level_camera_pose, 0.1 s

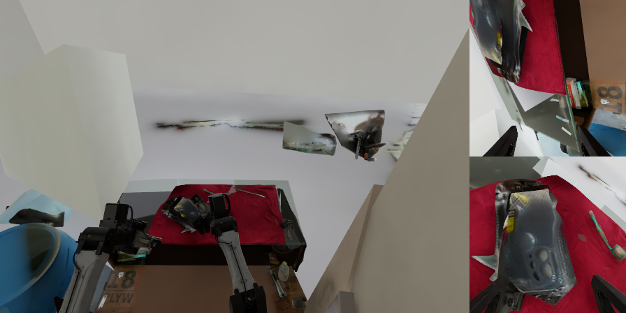R -129 804 641, -46 60 65, 68 -24 70, 93. L -345 760 511, 13 80 58, -25 59 -77, 62. Camera 1103, 0 61 79, 100 0 0
R468701410454560565568476570093 L414690378513580558475559423062

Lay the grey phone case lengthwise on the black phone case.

R472693405448554566564474572095
